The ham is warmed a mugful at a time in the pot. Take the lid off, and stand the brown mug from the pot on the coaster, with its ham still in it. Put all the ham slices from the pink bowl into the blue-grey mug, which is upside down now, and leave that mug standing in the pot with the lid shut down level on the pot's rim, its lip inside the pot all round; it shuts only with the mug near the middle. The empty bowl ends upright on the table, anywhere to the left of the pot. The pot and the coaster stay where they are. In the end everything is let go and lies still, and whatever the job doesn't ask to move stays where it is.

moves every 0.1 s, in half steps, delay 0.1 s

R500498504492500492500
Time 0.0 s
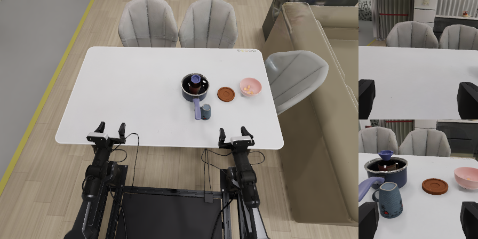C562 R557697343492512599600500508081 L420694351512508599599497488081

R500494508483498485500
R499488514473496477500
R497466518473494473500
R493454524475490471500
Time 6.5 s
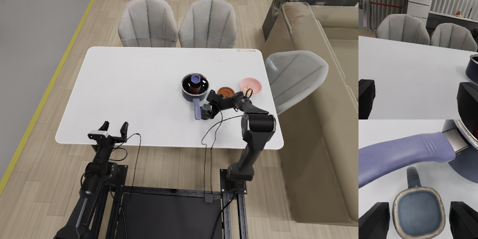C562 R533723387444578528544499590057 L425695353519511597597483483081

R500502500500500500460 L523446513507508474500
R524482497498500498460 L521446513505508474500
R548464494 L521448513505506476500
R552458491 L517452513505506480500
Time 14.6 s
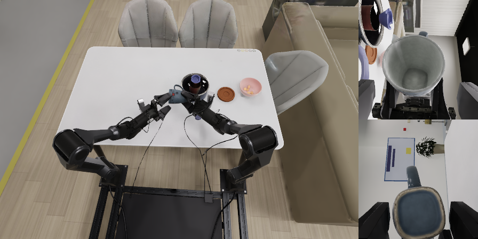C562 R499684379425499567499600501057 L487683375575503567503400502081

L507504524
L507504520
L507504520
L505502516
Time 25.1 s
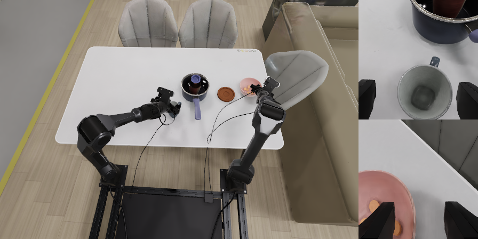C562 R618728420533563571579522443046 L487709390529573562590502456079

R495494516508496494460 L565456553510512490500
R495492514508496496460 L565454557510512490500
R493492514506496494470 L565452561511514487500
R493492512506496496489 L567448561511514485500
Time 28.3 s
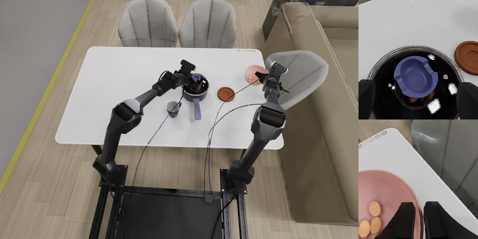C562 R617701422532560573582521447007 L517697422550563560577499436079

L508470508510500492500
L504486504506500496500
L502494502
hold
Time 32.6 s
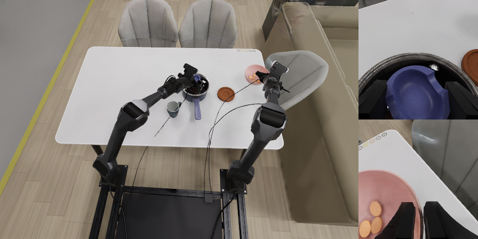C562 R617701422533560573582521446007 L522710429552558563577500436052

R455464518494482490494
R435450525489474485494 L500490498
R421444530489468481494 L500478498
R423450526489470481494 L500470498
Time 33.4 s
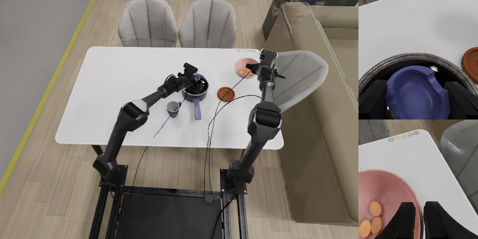C562 R600687429522562575595505469007 L521709428551561561577500436052

R421460516491468480494 L496422504506500494490
R427466514491470482494 L494418504508498494490
R422466512491468480494 L488412509510498492490
R418468512491468480494 L485410511510496492490
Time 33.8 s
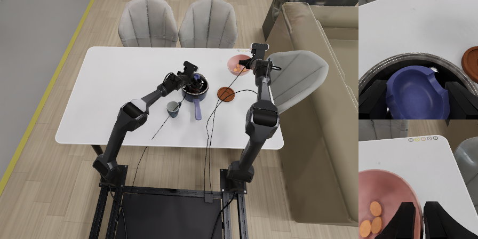C562 R589680432515563576599495484007 L520706428550562561577500436052

R426476510491472482494 L483414513510496492490
R422482508491470482494 L471416517508494492490
R418486508491466480494 L459416520508492492490
R430492507491470482494 L461422520508492494490
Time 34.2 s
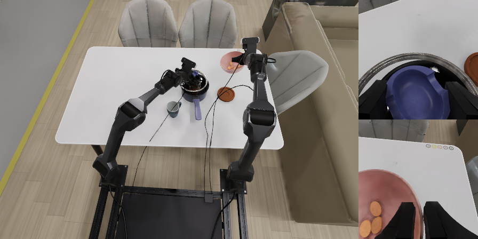C562 R578674433509564576599486501007 L516701431548561562579500439052

R424494506491470480494 L453422520508492492490
R416494504491468480494 L447426521508490494490
R428498502491472482494 L455432518508492494490
R424500500491470480494 L449434517508490494490
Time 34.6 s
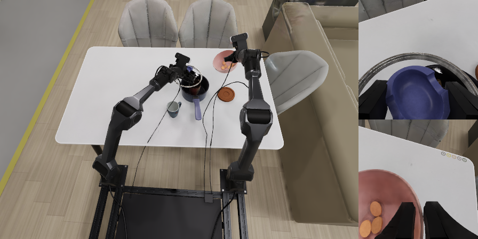C562 R566670434502565576596477517007 L508695434545560566582500443052

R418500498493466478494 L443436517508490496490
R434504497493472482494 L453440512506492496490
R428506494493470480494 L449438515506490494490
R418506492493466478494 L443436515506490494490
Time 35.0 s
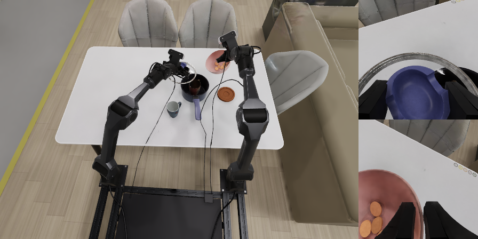C562 R555668434496567574589469532007 L500692437542560568585500447052

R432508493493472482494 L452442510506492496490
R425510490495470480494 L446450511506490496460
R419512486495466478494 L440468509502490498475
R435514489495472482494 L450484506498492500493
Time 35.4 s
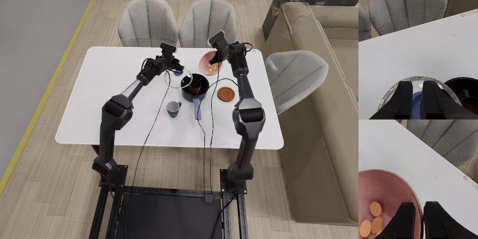C562 R544667433490568573580462547007 L491683439539557572588500452000

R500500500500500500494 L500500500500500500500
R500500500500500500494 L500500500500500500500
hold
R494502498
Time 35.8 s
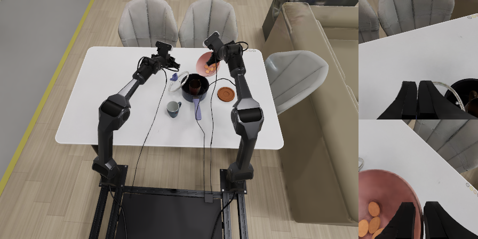C562 R542667432489568572577460550007 L488682440538556573589500454000

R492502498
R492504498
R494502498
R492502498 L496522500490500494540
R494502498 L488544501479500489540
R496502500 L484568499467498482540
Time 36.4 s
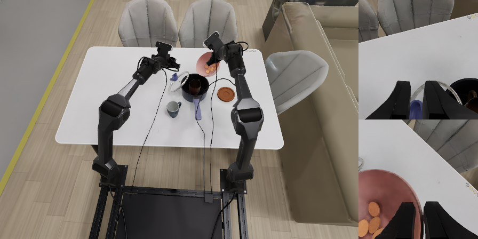C562 R542667432489568572577460550007 L488683440540557572589497454031

L476590497459496480540
L478598493453496476535
L481594489453498474520
L491566488465500482506
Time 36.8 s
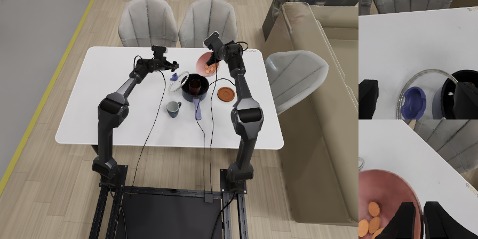C562 R541667432488568572577460550007 L484694440545565562589477460079

L493558486467500478500
L495554484467500476500
L497546482471502477500
L499546482469502475500
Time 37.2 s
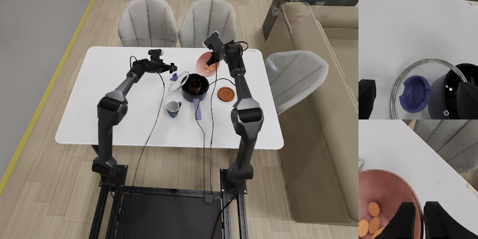C562 R541667432488568572577460550007 L481700440551567555586463465079

R500504500 L501542482469502473500
R500504500 L503538482471502473500
L503534482471504471500
L503530482470504467500
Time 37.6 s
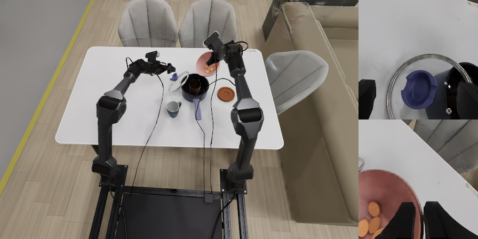C562 R541667432488568572577460550007 L479704441557565550582450471079

L505526482470504467500
L505520482474504463500
L505514482474504459500
L511510479478506467500
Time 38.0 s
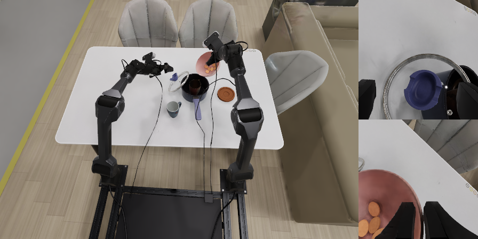C562 R541667432488568572577460550007 L477707442564561547576439477079

L517506477483508477500
L523504473485512485500
L525504471487512487500
L523504471487512487500
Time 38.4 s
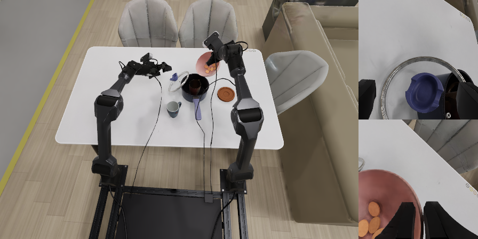C562 R541667432488568572577460550007 L476707443567558547572433481079

L523504473487512489500
L519504475488510491500
L513504481492508492500
L509498488494504494500
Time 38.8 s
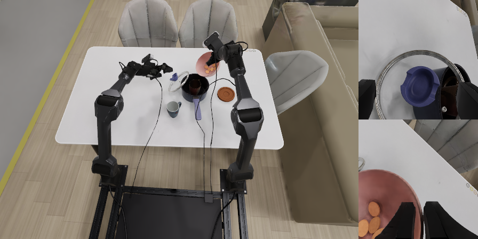C562 R541667432488568572577460550007 L478708440571557542568430481079

L504496494
L502500496
hold
hold
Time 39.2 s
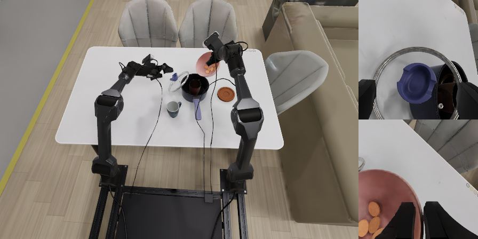C562 R541667432488568572577460550007 L479708440571557541567429481079

hold
L502500500498500500500
L504502502494498500500
L514508505490496502500
L522516507488494505500
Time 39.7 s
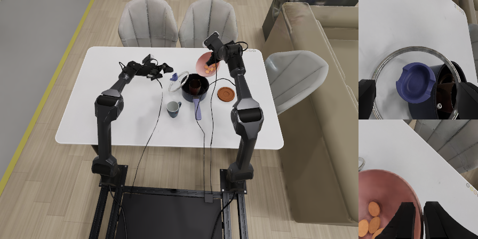C562 R541667432488568572577460550007 L479708440571557540567427485079

L532528508488494505500
L546538504490498504500
L552542501494500504500
L550542504
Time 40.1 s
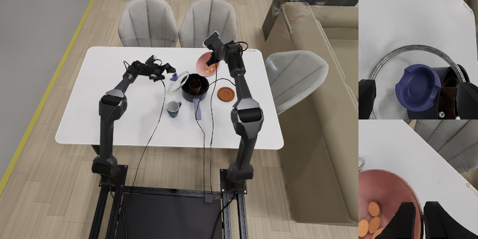C562 R541667432488568572577460550007 L483713441570561538568427492079

L542534506
L535524510506498502500
L523510513508496502500
L515500513508496502500
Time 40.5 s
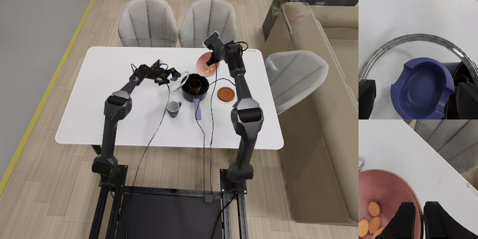C562 R541667432488568572577460550007 L490720439569563535569428493079

L509492512508498502500
L506490510508498502500
L506490510508498502488
L504490510508498502488
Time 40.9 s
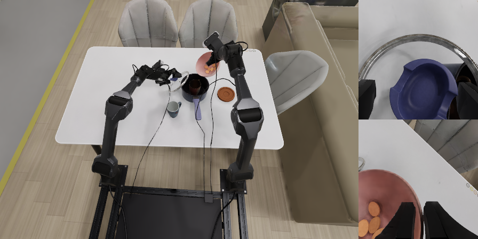C562 R541667432488568572577460550007 L490721440569563535569428493077

L504490510506498502494
L504492508506498502500
L502494506
hold
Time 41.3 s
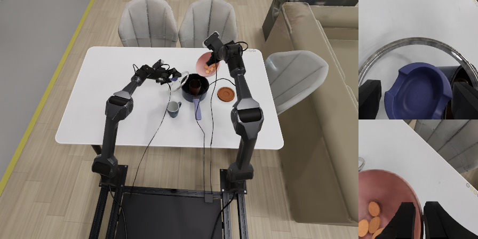C562 R541667432488568572577460550007 L491720441569562538569428492068

L498500500500500500460
L498500500500500500460
L498500500500500500460
L498500500500500500460
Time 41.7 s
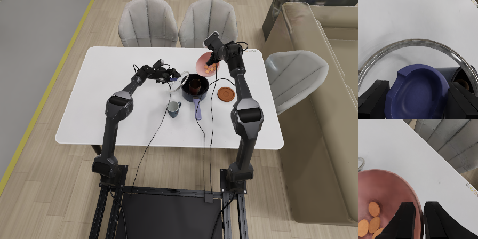C562 R541667432488568572577460550007 L491720441569562538569428492052

L498500500500500500460
L498500500500500500460
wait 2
L494478500
L488456503
L482440501504502506490
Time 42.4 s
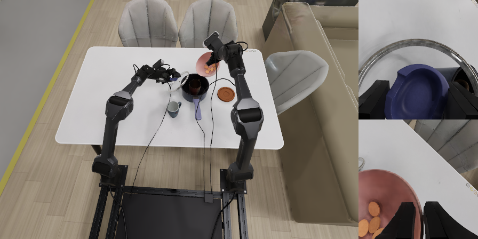C562 R541667432488568572577460550007 L491720441568563538570429492052

L480424501508502510490
L474426499517504519490
L470430499523504525490
L470438499528506531490
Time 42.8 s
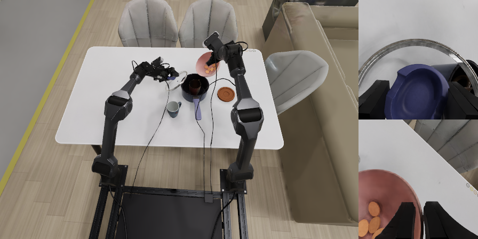C562 R541667432488568572577460550007 L487715440562569538577438486052

L470448497528506535490
L470454497530506537490
L472456497530506539490
L472454501534506538490
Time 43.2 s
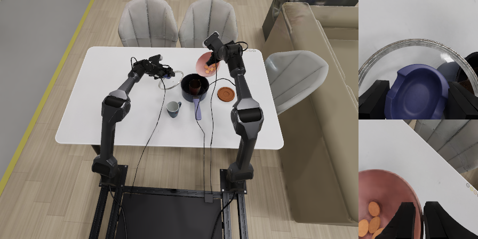C562 R541667432488568572577460550007 L481712438549577541587458475052

L472450507536506536490
L481452513529502523490
L483454517529502521490
L485454517529502519490
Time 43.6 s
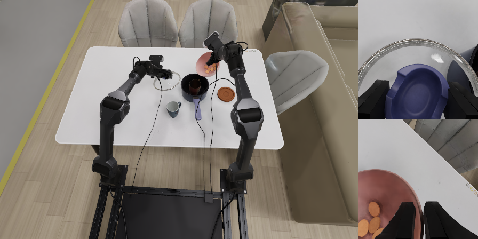C562 R541667432488568572577460550007 L477710436538580546591476467052

L483456517529502521490
L487456519527500515490
L487454521527500515490
L487454521529502517490
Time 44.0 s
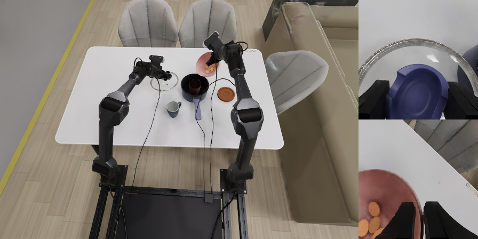C562 R541667432488568572577460550007 L474710435531581549592486464052

L487454519529502519490
L493454520527502513490
L497456522522500505490
L501458524520500501490
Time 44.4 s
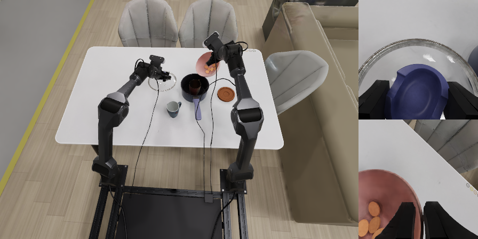C562 R541667432488568572577460550007 L472709434525582552592497462052

L501460524520500499490
L501460524520500499490
L501460524520500499490
L503466522516500499490
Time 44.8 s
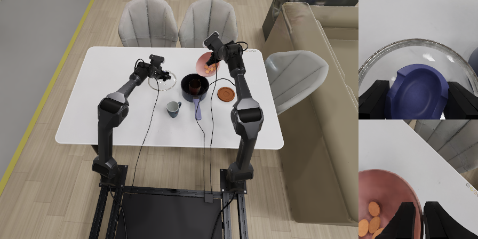C562 R541667432488568572577460550007 L472707435525579555592498461052

L503476514510500500490
L502486508506500500490
L502492506
L502494504
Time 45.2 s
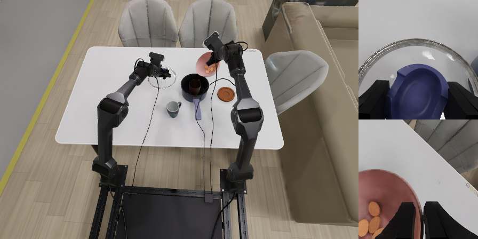C562 R541667432488568572577460550007 L473705437525577558592499461052

L500496502
hold
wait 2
R478508497500492494494 L482492503500496500490
R458514492500482490494 L466486508500492500490
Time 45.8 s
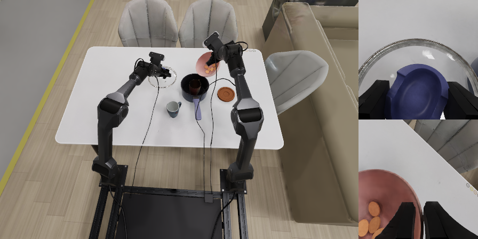C562 R541667432488569572576460551007 L473704437525577559592499461052

R435522485499472484494 L446478509500488500490
R423526482499466480494 L428474512498486500490
R439518483501474484494 L434482507498488502490
R439518481501472484494 L430486503496488502490
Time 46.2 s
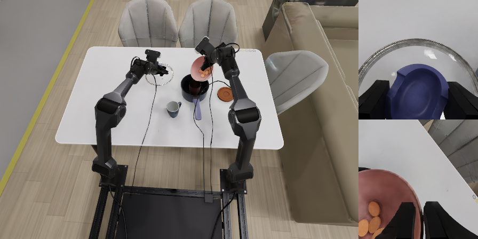C562 R529672429483571568562454564007 L465699439522575562594499467052

R435520477501470482494 L428484502496486502490
R449512480503476484494 L440494499494488502490
R445512475503472484494 L432494497492488502490
R439514471503470484494 L426494496492486502490
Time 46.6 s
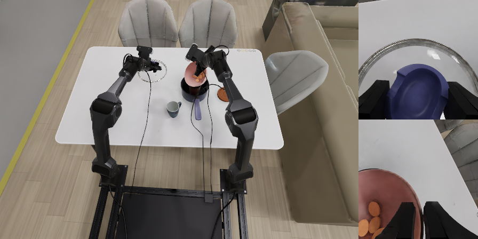C562 R520676426478573565548450572007 L457695441519575564596499473052

R451510474503474486494 L438496495492488502490
R445512471503472486494 L434490495494488502490
R440514465505470484494 L430490493494486500490
R452510470503474486494 L440494493494488500490
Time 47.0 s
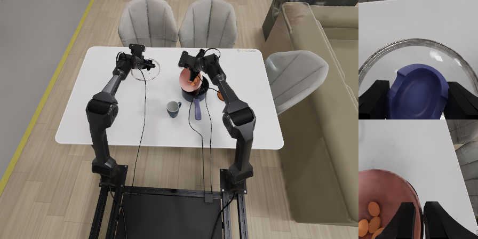C562 R511680422474574562531445578007 L447691441514575564598499479052

R446512465503472486494 L433490491494486500490
R442514461505468484494 L429492489492486500490
R454512468503474486494 L441498489492488500490
R450514464503472486494 L435496487494486500490
